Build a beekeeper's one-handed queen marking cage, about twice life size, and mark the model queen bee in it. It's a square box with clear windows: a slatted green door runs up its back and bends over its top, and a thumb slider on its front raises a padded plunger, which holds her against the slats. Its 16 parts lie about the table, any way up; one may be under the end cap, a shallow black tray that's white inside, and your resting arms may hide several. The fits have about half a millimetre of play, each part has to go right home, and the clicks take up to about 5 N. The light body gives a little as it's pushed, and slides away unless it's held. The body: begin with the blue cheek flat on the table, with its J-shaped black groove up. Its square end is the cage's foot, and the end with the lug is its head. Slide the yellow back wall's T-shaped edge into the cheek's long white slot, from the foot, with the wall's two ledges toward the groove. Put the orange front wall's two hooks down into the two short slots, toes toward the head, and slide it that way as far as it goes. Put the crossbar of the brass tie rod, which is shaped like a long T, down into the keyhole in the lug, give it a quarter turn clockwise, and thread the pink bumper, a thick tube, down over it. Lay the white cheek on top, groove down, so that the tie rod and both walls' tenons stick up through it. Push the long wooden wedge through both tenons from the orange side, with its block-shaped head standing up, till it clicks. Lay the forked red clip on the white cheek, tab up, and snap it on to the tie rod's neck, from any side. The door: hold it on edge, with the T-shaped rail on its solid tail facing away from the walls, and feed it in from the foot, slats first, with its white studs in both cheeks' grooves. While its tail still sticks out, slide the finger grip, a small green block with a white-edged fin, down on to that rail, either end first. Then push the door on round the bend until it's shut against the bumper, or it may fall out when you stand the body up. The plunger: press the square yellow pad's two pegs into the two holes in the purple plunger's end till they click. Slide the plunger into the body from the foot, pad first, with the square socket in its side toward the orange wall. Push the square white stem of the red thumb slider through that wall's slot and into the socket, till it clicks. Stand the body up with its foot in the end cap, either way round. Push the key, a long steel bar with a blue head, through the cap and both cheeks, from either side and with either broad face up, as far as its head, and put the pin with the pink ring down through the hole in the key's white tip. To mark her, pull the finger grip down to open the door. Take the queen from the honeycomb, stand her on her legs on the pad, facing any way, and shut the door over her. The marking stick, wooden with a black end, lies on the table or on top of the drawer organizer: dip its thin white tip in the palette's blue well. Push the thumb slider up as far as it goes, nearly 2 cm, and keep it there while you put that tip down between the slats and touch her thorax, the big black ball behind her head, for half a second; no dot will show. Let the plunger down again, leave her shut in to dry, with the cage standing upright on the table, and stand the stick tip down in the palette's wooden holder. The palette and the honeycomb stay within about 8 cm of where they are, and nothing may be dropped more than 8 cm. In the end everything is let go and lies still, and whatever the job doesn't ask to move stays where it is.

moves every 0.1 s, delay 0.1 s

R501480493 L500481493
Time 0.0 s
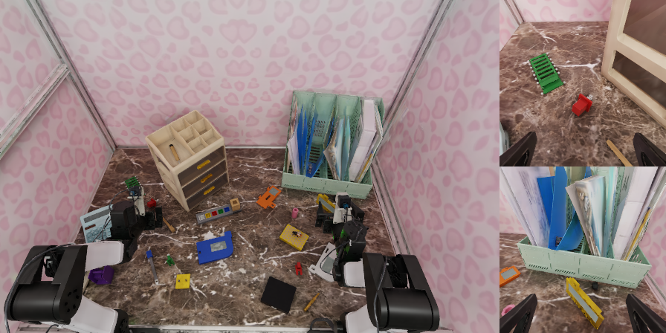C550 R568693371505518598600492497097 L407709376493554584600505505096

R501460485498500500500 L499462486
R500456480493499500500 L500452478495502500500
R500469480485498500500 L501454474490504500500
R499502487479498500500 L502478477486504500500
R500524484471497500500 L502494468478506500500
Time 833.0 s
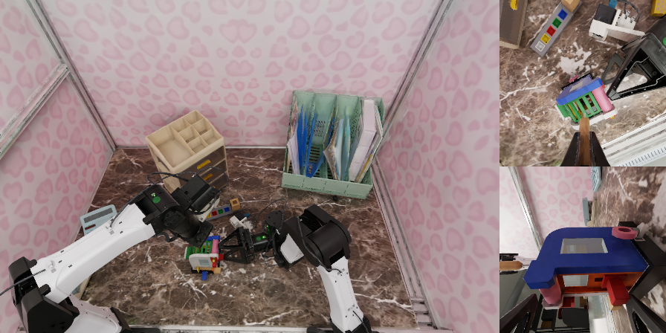C550 R476705335403505475505600501095 L464677335513596523586501448011

R499502500
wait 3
R500499500
R500497500500499500500
R500495500
R499494500
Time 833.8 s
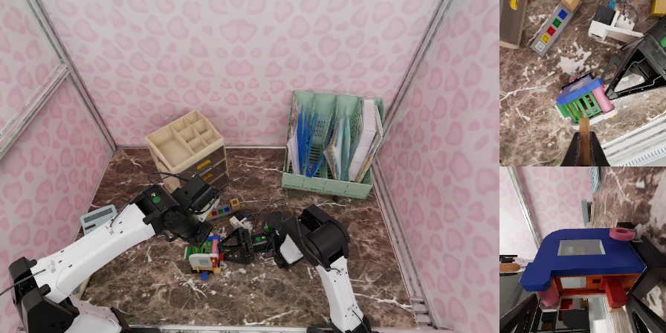C550 R475706335403505476505600500095 L464677335513596523586501448011

R500494499
R500494499
R500494499
R500493499
R498494499501499497500
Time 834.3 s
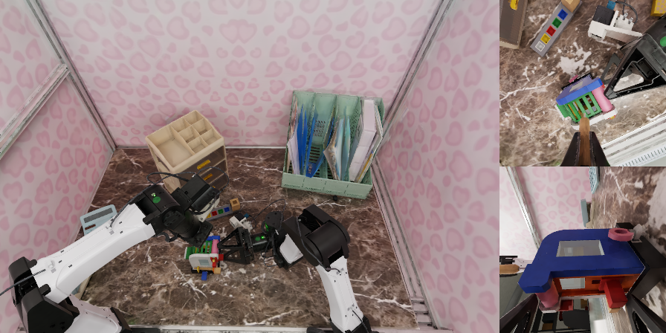C550 R475706335403505476505600499095 L464677335513596523586501448011

R496494500502499494500
R494495500503499492500
R494500500502499490500
R494504500501500488500
R494503500502500488500
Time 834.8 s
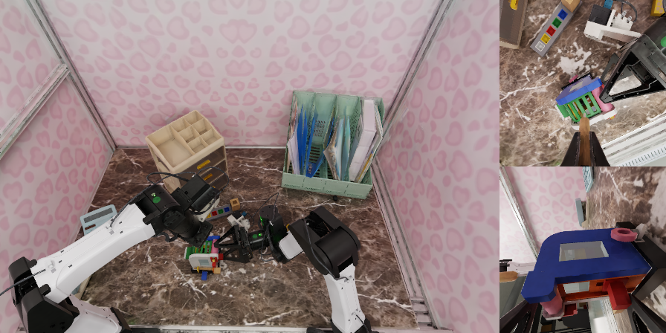C550 R474705335404513475514599499096 L464677335513596523586501448011

R497503499502500491500
R499502499502500495500
hold
hold
hold
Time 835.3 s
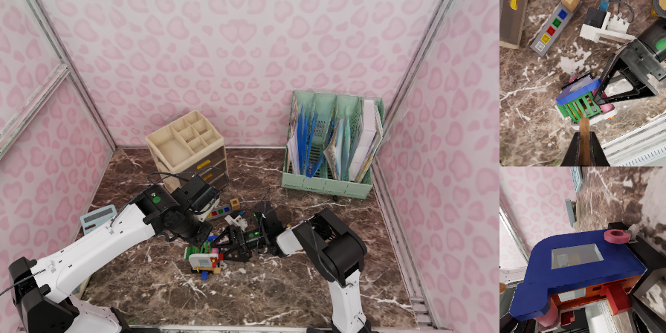C550 R472706335406521475522598499096 L464677335513596523586501448011

hold
hold
hold
hold
hold
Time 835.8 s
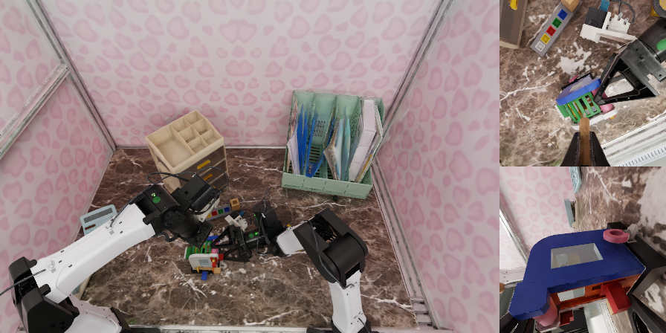C550 R473706335406522475523597500096 L464677335513596523586501448011

hold
R500498500501500501495
R500497500501500501495
R500497500500500500495
R501497500500500500495
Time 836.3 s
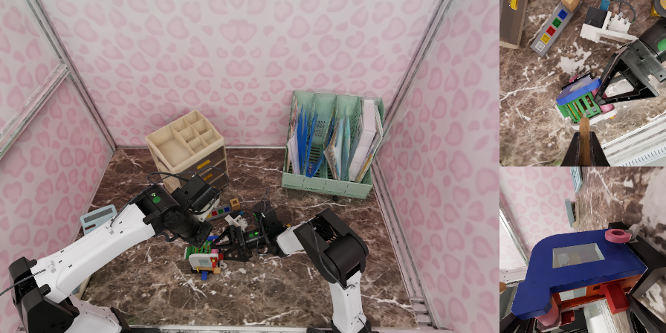C550 R472705335406522475523597500091 L464677335513596523586501448011

R501496500500501500495
R501497500500501500495
R501497500500501500495
R501497499500501500495
R501497499500501500495
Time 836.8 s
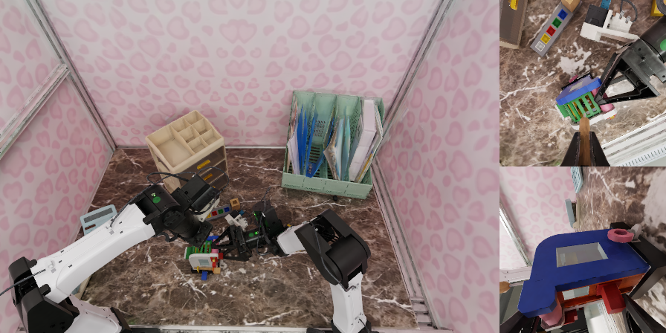C550 R473704335406522476523597500083 L464677335513596523586501448011

R501498499500500501495
R501499499500500501495
R501500499500500500495
R501500499500500500495
R501501499499500500495
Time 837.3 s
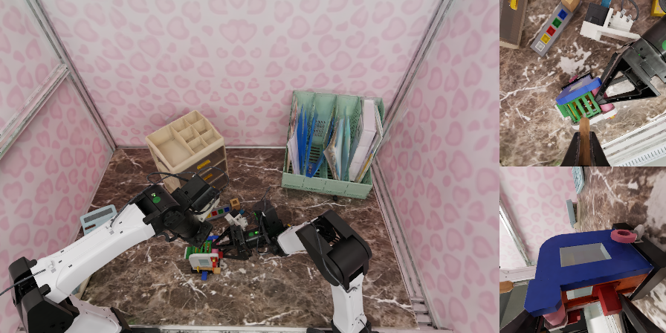C550 R472703335406522476523597501076 L464677335513596523586501448011

R501502499499500500495
R501502499499500500495
R501502499499500500495
R501502499499500500508
R501502499
